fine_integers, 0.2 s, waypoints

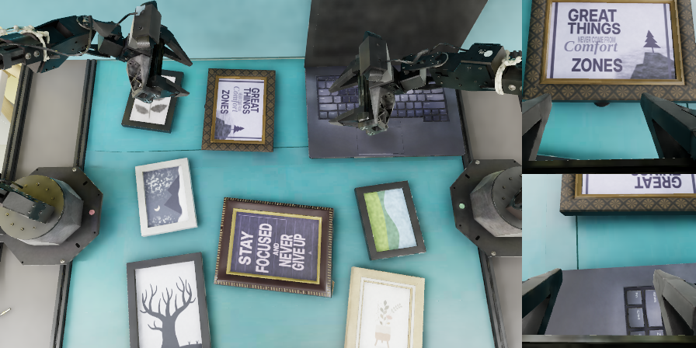R 194 -116 127, 4 76 -65, 100 -6 -1, 65. L 263 181 127, -3 -75 -66, -100 4 1, 64. Camera -161 32 830, 29 0 -96, -2 -100 0
19389,-11603,12731,-17623,-16596,-8024,6460,26325,18090,12696,16831,-17403,7526,6430

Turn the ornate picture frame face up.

done
